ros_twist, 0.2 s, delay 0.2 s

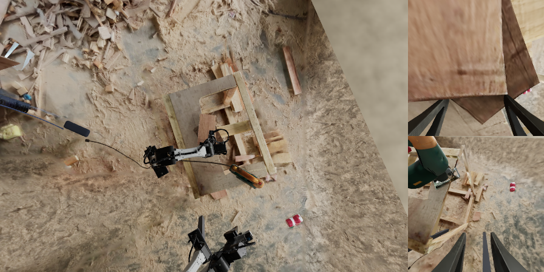R 262 -277 903, 59 11 -80, 5 -99 -10, 40. L 363 214 754, 14 11 -98, 83 -56 5, 90. Camera 280 156 2164, 6 10 -99, 88 -48 0

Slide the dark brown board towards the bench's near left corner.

right_twist: {linear: {x: 0.000, y: 0.000, z: 0.000}, angular: {x: 0.00, y: 0.00, z: 0.00}}
right_gripper: {position: 0.040}
left_twist: {linear: {x: -0.002, y: 0.107, z: 0.005}, angular: {x: 0.03, y: 0.01, z: 0.16}}
left_gripper: {position: 0.090}
